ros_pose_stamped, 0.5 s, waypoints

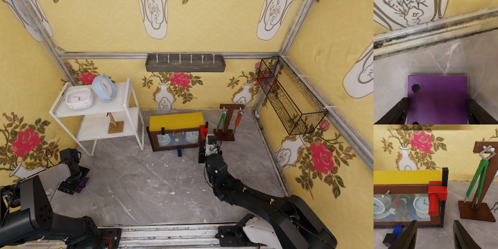R 349 -167 176, 98 10 -17, 10 -99 -1, 46. L 231 478 18, 10 45 -89, 97 -23 -1, 77. Camera -63 -63 801, 65 -2 -76, -2 -100 1
right_pose: {position: {x: 0.3490, y: -0.1670, z: 0.1762}, orientation: {x: -0.765, y: -0.035, z: -0.642, w: 0.038}}
right_gripper: {position: 0.0457}
left_pose: {position: {x: 0.2313, y: 0.4779, z: 0.0181}, orientation: {x: -0.762, y: -0.602, z: -0.184, w: 0.152}}
left_gripper: {position: 0.0768}

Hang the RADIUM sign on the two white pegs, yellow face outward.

right_pose: {position: {x: 0.2892, y: -0.1432, z: 0.1610}, orientation: {x: -0.792, y: -0.214, z: -0.555, w: 0.134}}
right_gripper: {position: 0.0557}
left_pose: {position: {x: 0.2255, y: 0.4529, z: 0.0481}, orientation: {x: -0.793, y: -0.563, z: -0.186, w: 0.141}}
left_gripper: {position: 0.0719}
